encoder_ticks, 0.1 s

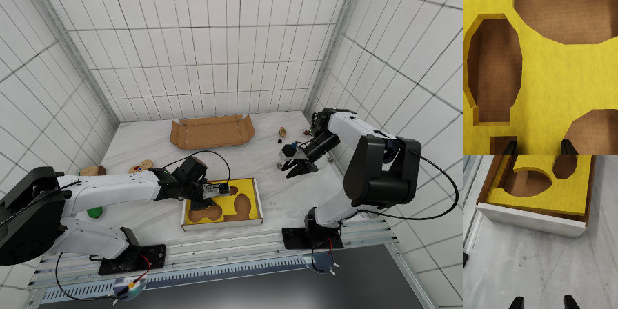R joints -7 83 63 -90 -38 -119, 189 -240 150, -13 66 -74, 98 17 -1, 29. L joints -53 78 38 -20 13 38, 158 33 56, 11 -53 -84, -99 4 -16, 30. Camera -164 -1 675, 66 -7 -75, -11 -99 0
1973,2995,2769,1028,1614,695,29,1449,2932,2480,1826,2201,2485,30

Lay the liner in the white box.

1973,2995,2769,1028,1614,695,29,1463,3019,2525,1802,2230,2477,19
